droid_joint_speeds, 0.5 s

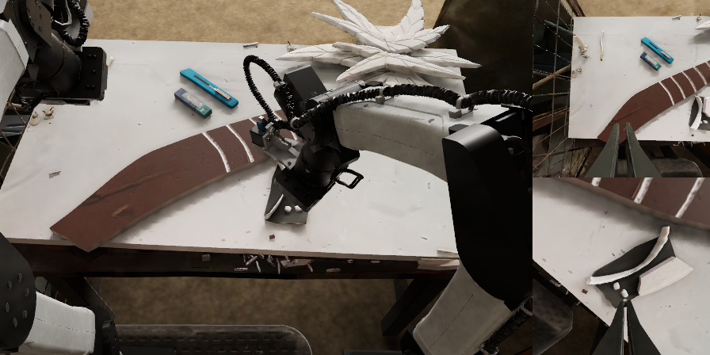R joints 29 96 58 -43 -4 -20, 270 -55 45, 11 14 -98, 77 -64 0, 4. L joints 8 81 78 -60 4 7, 334 257 206, 46 0 -89, 0 -100 0, 9. Camera -117 4 692, 54 0 -84, 2 -100 2

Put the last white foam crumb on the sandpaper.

[0.01, 0.12, 0.02, 0.10, 0.00, 0.01, 0.99, 0.00, 0.00, 0.00, 0.00, 0.00, 0.00, 0.91]
